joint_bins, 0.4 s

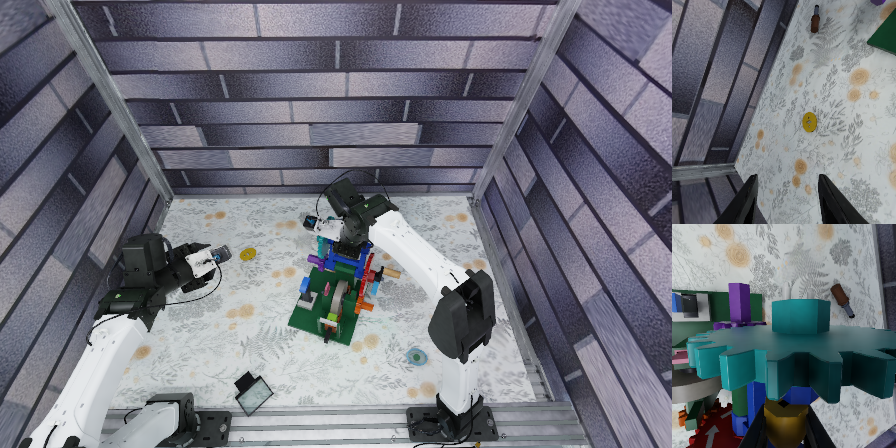R joints 34 109 106 -64 5 -41, 382 -68 208, 37 15 -92, 90 -31 31, 26. L joints 2 58 50 -27 18 67, 325 263 244, 78 -29 -55, -63 -38 -68, 46. Camera -115 -36 903, 63 -1 -78, -2 -100 0

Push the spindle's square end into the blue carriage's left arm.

127 128 128 128 128 128 0 128 128 128 128 128 128 121
